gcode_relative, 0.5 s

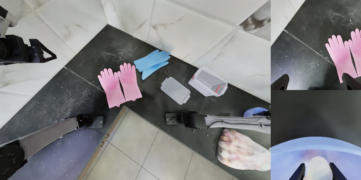R -17 -825 28, 10 -8 -99, -65 -76 0, 43. L 272 357 318, 47 0 -88, 3 -100 2, 92. Camera 55 5 566, 28 -3 -96, -4 -100 2

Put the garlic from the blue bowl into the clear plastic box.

T1 G91 G1 X37.8 Y40.5 Z52.0 A-0.3 B-1.1 C-0.8 S26.3
T2 G91 G1 X0.0 Y0.0 Z0.0 A0.0 B0.0 C0.0 S92.0
